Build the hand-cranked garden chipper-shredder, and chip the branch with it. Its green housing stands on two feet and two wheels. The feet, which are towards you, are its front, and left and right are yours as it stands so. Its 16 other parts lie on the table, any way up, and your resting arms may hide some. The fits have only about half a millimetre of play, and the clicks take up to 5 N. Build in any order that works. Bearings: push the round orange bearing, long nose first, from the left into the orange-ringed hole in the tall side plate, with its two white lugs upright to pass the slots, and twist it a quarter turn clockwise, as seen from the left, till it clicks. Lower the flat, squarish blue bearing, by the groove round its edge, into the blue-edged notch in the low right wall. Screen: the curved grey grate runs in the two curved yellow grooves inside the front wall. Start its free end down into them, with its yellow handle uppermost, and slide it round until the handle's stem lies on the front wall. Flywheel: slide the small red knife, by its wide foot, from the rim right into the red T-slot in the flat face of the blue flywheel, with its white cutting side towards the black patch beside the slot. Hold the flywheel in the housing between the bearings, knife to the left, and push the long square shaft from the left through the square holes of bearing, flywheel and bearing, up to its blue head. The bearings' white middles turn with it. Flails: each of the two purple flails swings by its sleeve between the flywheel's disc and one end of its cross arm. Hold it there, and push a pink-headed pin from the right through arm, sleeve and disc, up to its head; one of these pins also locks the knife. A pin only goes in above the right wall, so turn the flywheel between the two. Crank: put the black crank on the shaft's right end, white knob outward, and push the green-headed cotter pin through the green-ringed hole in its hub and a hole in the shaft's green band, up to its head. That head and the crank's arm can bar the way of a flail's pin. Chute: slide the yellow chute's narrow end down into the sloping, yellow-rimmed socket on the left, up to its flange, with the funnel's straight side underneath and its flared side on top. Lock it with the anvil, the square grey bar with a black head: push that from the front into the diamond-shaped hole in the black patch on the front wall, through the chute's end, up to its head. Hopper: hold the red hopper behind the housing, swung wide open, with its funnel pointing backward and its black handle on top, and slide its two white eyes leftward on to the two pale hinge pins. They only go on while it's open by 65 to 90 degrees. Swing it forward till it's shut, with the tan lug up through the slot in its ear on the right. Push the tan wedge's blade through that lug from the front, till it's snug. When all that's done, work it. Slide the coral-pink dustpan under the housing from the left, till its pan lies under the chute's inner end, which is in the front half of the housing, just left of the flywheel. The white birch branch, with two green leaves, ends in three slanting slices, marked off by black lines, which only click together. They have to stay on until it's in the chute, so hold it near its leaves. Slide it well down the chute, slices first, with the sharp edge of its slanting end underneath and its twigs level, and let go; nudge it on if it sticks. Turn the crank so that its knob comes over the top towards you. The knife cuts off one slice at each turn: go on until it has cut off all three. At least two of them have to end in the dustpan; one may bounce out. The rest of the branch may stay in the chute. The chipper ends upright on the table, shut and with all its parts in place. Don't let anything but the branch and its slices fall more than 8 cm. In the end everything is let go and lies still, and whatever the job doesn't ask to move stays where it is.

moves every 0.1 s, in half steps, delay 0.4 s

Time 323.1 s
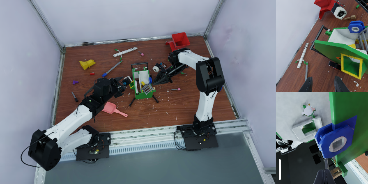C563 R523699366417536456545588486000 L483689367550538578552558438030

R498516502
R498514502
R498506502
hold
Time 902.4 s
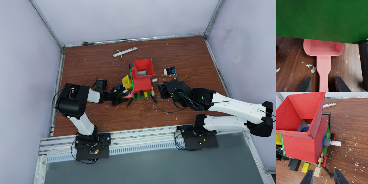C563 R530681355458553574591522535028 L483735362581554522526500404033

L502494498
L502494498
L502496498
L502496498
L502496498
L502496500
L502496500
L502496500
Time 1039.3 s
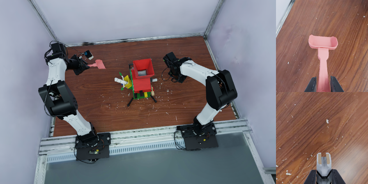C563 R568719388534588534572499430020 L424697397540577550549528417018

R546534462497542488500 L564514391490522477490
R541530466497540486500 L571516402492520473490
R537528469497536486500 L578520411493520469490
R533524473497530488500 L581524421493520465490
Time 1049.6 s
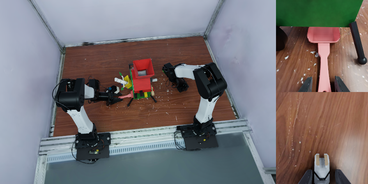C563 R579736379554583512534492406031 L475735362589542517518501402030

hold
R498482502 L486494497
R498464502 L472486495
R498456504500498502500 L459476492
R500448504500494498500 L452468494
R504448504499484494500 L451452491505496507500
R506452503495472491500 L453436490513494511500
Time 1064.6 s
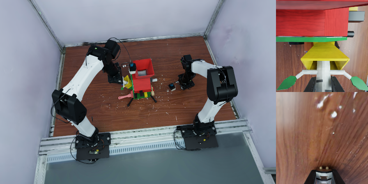C563 R576736378499600500465500594019 L479687363530595504514499401019

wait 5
R500502500500500500514 L494494499
L488488499
L482484496
R500502500500500500491 L478478496
R500502500500500500491 L474474494
R500502500500500500494 L470472493502498500490
R502500500 L471472491
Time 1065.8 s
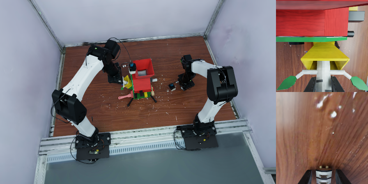C563 R576736378499600500465500594032 L479687363530595504514499401019

R506500501 L469470491504498500490
R506500501 L469470489506496501490
R506500501 L469472487506496499490
R504500500 L469474485506494499490
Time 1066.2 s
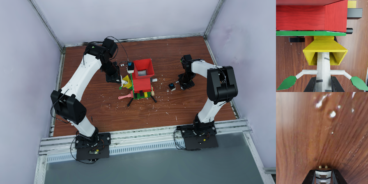C563 R576736378499600500465499594024 L477685363531595504514499401019

L471476487506494497490
L475480488506494497490
L477482488507496495490
L477482488507496495490
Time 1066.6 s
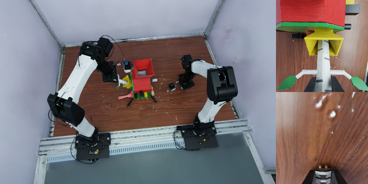C563 R576736378499600501465499594024 L472681362531595507516502401019

L477482488509496495490
L477480486509496495490
L478480482509496493490
R500500498500502500494 L474478480509496491490
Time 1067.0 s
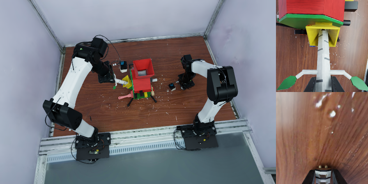C563 R576736378499600501465499594024 L469678360532594511518505402019

R500500498500502500494 L470478479511496491490
R500500498500502500494 L466474479513496489490
R500500498500502500495 L464474477513496489490
R500500498500502500495 L464472475515494487490
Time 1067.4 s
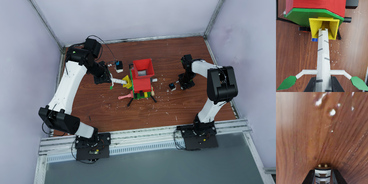C563 R577736378499600501465499594021 L464675358534592518522511403019

R500500498500502500495 L468472471515496487490
R500500498500502500505 L505468464514508481490
L540464459512518477490
L568460454511526471490
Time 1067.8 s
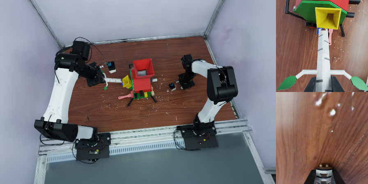C563 R577736378499600501465499594020 L458671356534590527527518406019

L581456447511528469490
L583454447511526467490
L583452447511522467490
L585450453509520465490
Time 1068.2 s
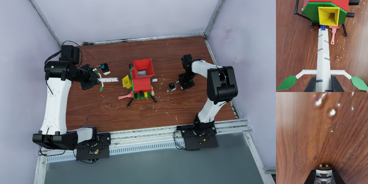C563 R577736378499600501465499594020 L457665351540585535527526407019

L586450458509518465490
L588454460509514465490
L590458462509512465490
L587458466509510465490
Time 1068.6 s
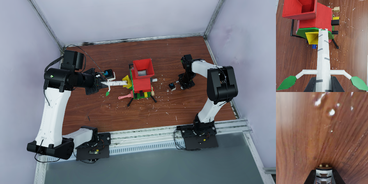C563 R577736378499600501466499594020 L468659342554577535517530406019

L586466478509504467490
L590476486509500467490
L591482490509498467490
L588492500507496467490
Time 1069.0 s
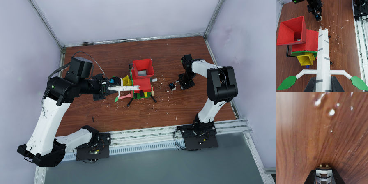C563 R577736378499600501466499594020 L481655332568567530509533406019

L586500508507492465490
L585506510507492465490
L579514511505494464490
L575516515505494464490
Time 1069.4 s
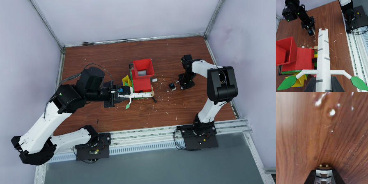C563 R577736378499600501466499594020 L494657326576560526506534406019

L571518516505494464490
L567520516503496466490
L563522516503498468490
L560526520501496470490
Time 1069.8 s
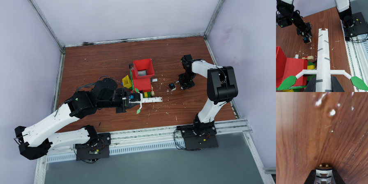C563 R577736378499600501466499594020 L504668325579555526508532406019

L549506514502498474490
L545510514500498474490
L543514518500498474490
L544538520498498476490
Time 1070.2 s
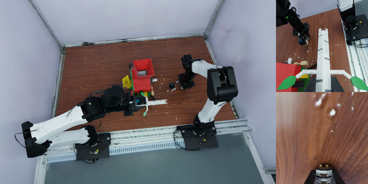C563 R577736378499600501466499594020 L510679326582551526511531405019

L535522515498500480490
L535516513498502478490
L537512515496502476490
L539536518494502477490
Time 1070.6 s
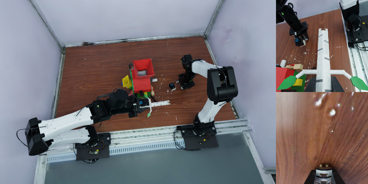C563 R577736378499600501466499594020 L515690328583549526514528405019

L531524513496502482490
L531522513494502479490
L533518515494502475490
L534538519492500477490
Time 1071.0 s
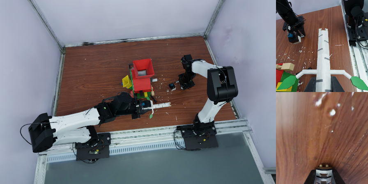C563 R577736378499600501466499594020 L518700329584548525515524404019

L529554517488500483490
L531548517488500481490
L529516515492500477490
L529510513492500477490
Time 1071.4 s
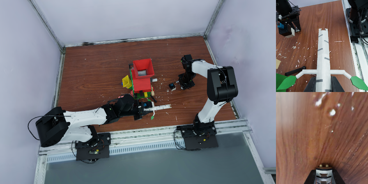C563 R577736378499600501466499594020 L520712331584549523516518403019

L527508510490502479490
L523506510492502481490
L518508506489502485490
L516504503489502485490
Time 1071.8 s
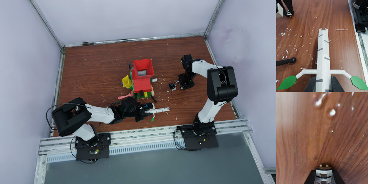C563 R577736378499600501466499594020 L521724332583551521518510402019

L514498501493502485490
L512498501495502488490
L512494501499502488490
L512496501501502488490
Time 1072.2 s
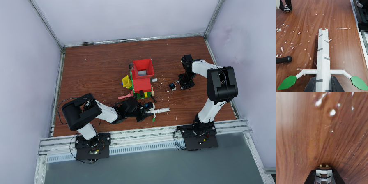C563 R577736378499600501466499594020 L523729333584551519519504402019

L510498501501502490490
L508498501501502490490
L510496501501502490490
L510498501501502490490
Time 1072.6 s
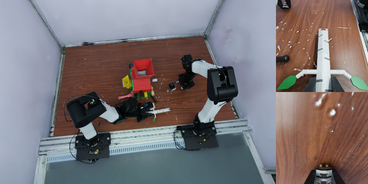C563 R577736378499600501466499594020 L523730334585550518520502402019

L508500501501502492490
L508500499501502492490
L508500499501502492490
L508500501501502492490
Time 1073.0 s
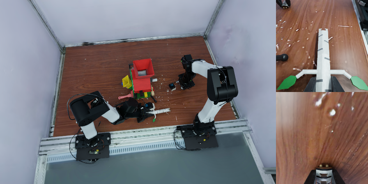C563 R577736378499600501466499594020 L523732334585550518520502402019

L508500499501502492490
L508496499501502492490
L506496499499502492490
L504496498499502492490
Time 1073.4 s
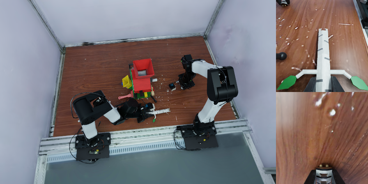C563 R577736378499600501466499594020 L523734334585550518520502402019

L504494498499502492490
L504494498499502494490
L504494498499504494490
L504494498501502494490
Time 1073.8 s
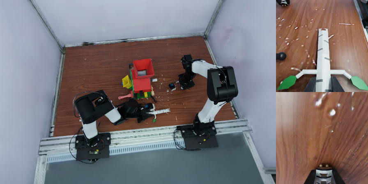C563 R577736378499600501466499594020 L524734334585549518520502402019

L504496498
L502496498
L502496500
L502496498
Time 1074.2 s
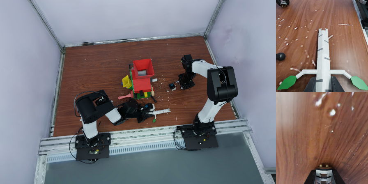C563 R577736378499600501466499594020 L524734334586548518519501402019

hold
hold
hold
L500504500
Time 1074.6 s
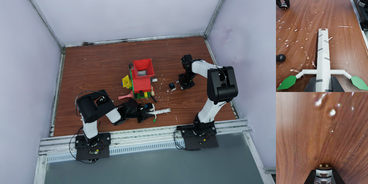C563 R577736378499600501466499594020 L524734334587546518519501402019

L500510502498500502490
L500512502
L500512500
L502506500
L500504500
L500504500500500500505
L500504500
